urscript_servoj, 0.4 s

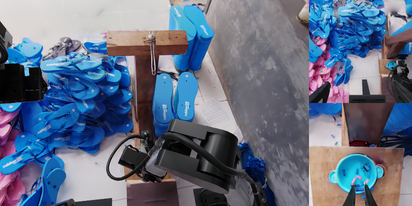R joints 63 125 44 0 20 58, 188 9 147, 36 -1 -93, 6 -100 4, 12. L joints 13 77 98 -85 6 11, 271 285 580, 45 0 -89, 1 -100 1, 92. Camera 23 41 951, 46 -9 -88, -10 -99 5
servoj([1.0998, 2.1851, 0.7653, 0.0054, 0.3421, 1.0054]) # right
rq_move(221) # right
servoj([0.2284, 1.3493, 1.7099, -1.4845, 0.1086, 0.1911]) # left
rq_move(0) # left

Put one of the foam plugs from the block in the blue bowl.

servoj([1.0855, 2.2441, 0.8049, 0.0370, 0.3504, 1.0249]) # right
rq_move(230) # right
